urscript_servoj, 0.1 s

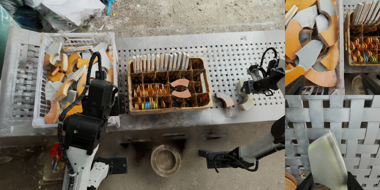R joints -24 116 86 -57 -2 -24, 357 -464 43, 6 1 -100, 1 -100 -1, 55. L joints -16 78 100 -84 -8 -14, 276 254 311, 48 1 -87, 0 -100 -1, 94. Camera 139 141 914, 24 -3 -97, -5 -100 2
servoj([-0.4217, 2.0205, 1.4951, -0.9981, -0.0355, -0.4274]) # right
rq_move(106) # right
servoj([-0.2827, 1.3558, 1.7383, -1.4670, -0.1415, -0.2465]) # left
rq_move(0) # left

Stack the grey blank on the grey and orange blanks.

rq_move(64) # right
